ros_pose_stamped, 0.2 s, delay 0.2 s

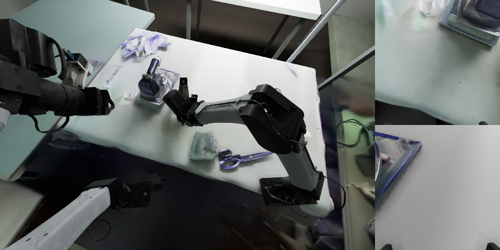R 431 69 13, 86 -2 -51, -2 -100 -1, 78. L 258 329 214, 41 0 -91, 1 -100 0, 70. Camera 38 78 562, 39 -3 -92, -4 -100 2
right_pose: {position: {x: 0.4308, y: 0.0692, z: 0.0134}, orientation: {x: 0.868, y: -0.012, z: 0.497, w: 0.004}}
right_gripper: {position: 0.0782}
left_pose: {position: {x: 0.2578, y: 0.3290, z: 0.2144}, orientation: {x: -0.978, y: -0.003, z: -0.208, w: 0.000}}
left_gripper: {position: 0.0703}

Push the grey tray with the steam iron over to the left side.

right_pose: {position: {x: 0.3943, y: 0.0188, z: 0.0988}, orientation: {x: 0.916, y: 0.052, z: 0.398, w: -0.015}}
right_gripper: {position: 0.0799}
left_pose: {position: {x: 0.2580, y: 0.3290, z: 0.2146}, orientation: {x: -0.978, y: -0.003, z: -0.208, w: 0.000}}
left_gripper: {position: 0.0702}
